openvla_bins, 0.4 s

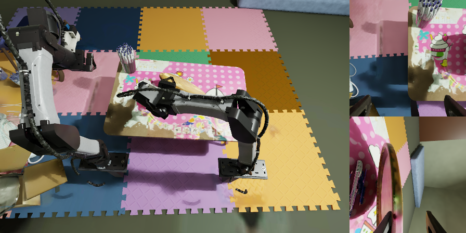R -19 -144 788, 22 -66 72, 15 -71 -69, 42. L -346 -187 681, 2 -2 100, 100 4 -2, 93. Camera 832, 1 -46 -89

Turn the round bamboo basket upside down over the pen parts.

111 157 149 114 128 124 166 128 128 128 128 128 128 255
